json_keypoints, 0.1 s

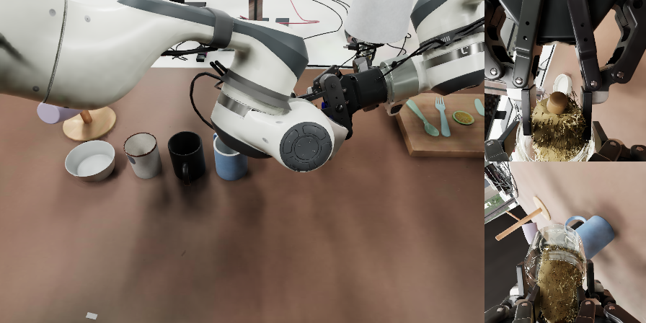R 570 -105 184, -12 95 -30, -55 -32 -77, 42. L 594 -78 163, 85 -4 -53, -51 -33 -80, 83. Camera -10 -3 676, 65 4 -76, 4 -100 -1
{"right": {"points": [583.8, -218.3, 220.0, 586.5, -95.1, 207.5, 552.8, -114.6, 159.8]}, "left": {"points": [491.6, -73.7, 225.7, 567.5, -95.2, 121.7, 619.7, -61.0, 203.5]}}

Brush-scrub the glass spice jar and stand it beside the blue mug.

{"right": {"points": [563.0, -219.8, 209.2, 573.2, -100.6, 194.9, 556.0, -102.5, 182.6]}, "left": {"points": [492.7, -73.3, 226.1, 578.8, -88.2, 138.0, 610.6, -67.3, 188.0]}}
